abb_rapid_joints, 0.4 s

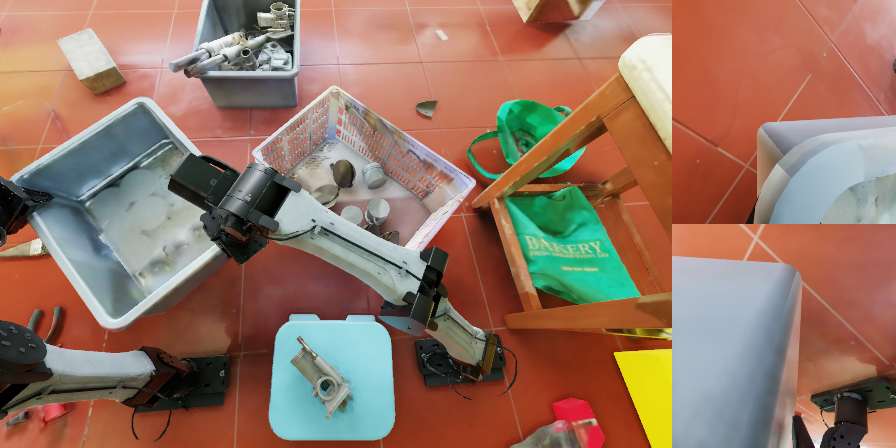R joints 61 136 147 -77 -11 111, 235 175 187, 3 44 -90, -74 -59 -32, 15. L joints 44 99 89 -54 26 -7, 348 540 188, 58 -5 -81, 56 -70 45, 16. Camera 57 0 709, 37 -6 -93, -7 -100 4
T_ROB_R: MoveAbsJ [60.9,136.4,147.4,-76.8,-10.6,111.4], vmax, fine, tool0;
T_ROB_R: g_MoveTo 15.4;
T_ROB_L: MoveAbsJ [44.0,99.0,88.5,-54.2,26.4,-7.1], vmax, fine, tool0;
T_ROB_L: g_MoveTo 15.7;

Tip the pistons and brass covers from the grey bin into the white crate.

T_ROB_R: MoveAbsJ [58.4,140.7,142.2,-72.0,-20.7,107.8], vmax, fine, tool0;
T_ROB_R: g_MoveTo 0.0;
T_ROB_L: MoveAbsJ [43.7,107.0,84.5,-52.8,18.7,-6.0], vmax, fine, tool0;
T_ROB_L: g_MoveTo 0.0;
